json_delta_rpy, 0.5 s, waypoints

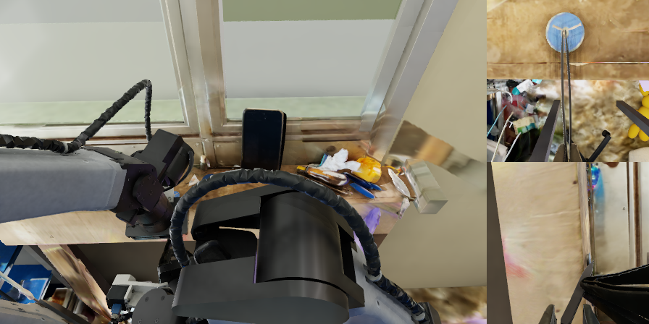R 195 128 1, 91 33 -23, 27 -7 96, 23. L 231 137 16, 29 0 -96, 2 -100 0, 5. Camera -82 3 539, 68 -2 -73, -3 -100 0

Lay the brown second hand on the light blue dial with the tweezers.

{"right": {"position": {"x": 0.0, "y": 0.2, "z": 0.2}, "rotation": {"roll": 0.1, "pitch": -0.1, "yaw": 0.0}}, "left": {"rotation": {"roll": 0.0, "pitch": -0.1, "yaw": 0.0}, "grip": 0.22}}
